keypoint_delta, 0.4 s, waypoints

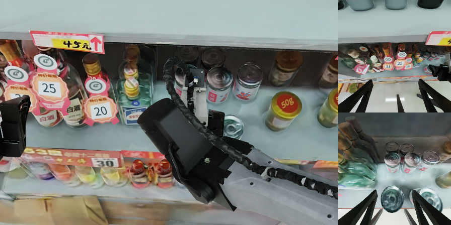R 41 613 321, 4 61 79, 100 0 -6, 71. L -235 412 235, 6 54 84, 100 1 -8, 93. Camera 718, 0 88 47, 100 0 0

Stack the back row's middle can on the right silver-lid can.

R540502533500497503500495505 L500500500
